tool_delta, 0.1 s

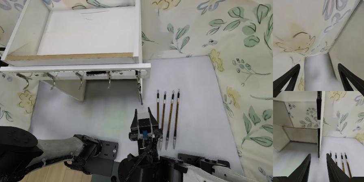R -10 436 74, -11 18 98, 99 -1 11, 40. L -465 301 253, 12 55 83, 99 0 -14, 94. Camera 614, -7 94 33, 100 7 0

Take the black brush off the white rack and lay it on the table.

R499501505500499499501 L500500500
